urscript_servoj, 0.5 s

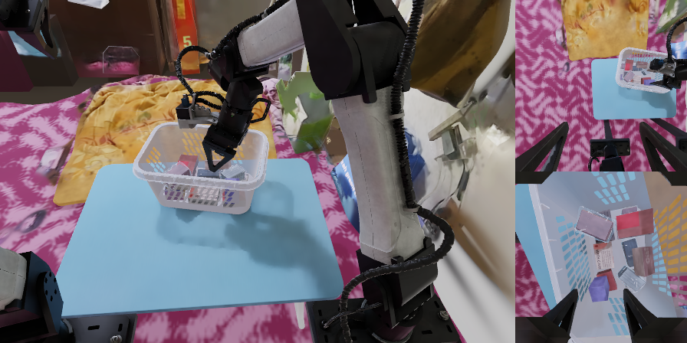R joints 27 123 91 -51 -18 -43, 360 7 132, -5 32 -95, 94 -31 -15, 63. L joints 11 78 97 -85 6 12, 273 266 404, 43 -3 -90, -3 -100 1, 93. Camera -166 -11 576, 73 -10 -67, -9 -99 5
servoj([0.4647, 2.1497, 1.5797, -0.8937, -0.3082, -0.7521]) # right
rq_move(84) # right
servoj([0.1998, 1.3565, 1.6981, -1.4826, 0.1123, 0.2065]) # left
rq_move(1) # left

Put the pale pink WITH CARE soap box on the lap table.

servoj([0.4652, 2.2137, 1.5878, -0.8228, -0.4016, -0.9588]) # right
rq_move(82) # right
